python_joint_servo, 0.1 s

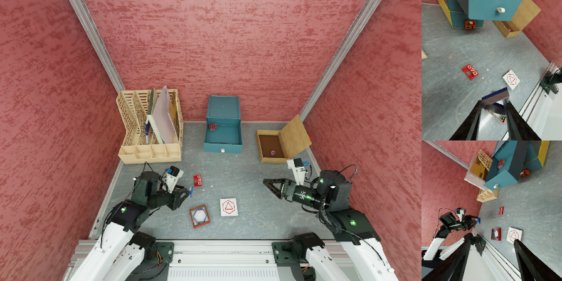R joints 9 34 40 -36 -44 36, 191 -160 253, 52 77 -36, 28 -56 -78, 70. L joints -18 40 33 -36 29 -2, 196 160 162, 46 -65 -61, -57 -74 36, 40. Camera -47 59 799, 63 -1 -78, 0 -100 1
right.servo_j([0.149, 0.596, 0.705, -0.621, -0.770, 0.623])
right.gripper.move(0.070)
left.servo_j([-0.307, 0.698, 0.576, -0.632, 0.499, -0.039])
left.gripper.move(0.040)

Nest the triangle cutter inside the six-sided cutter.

right.servo_j([0.214, 0.663, 0.607, -0.257, -0.943, 0.806])
right.gripper.move(0.071)
left.servo_j([-0.346, 0.646, 0.501, -0.311, 0.658, -0.099])
left.gripper.move(0.000)
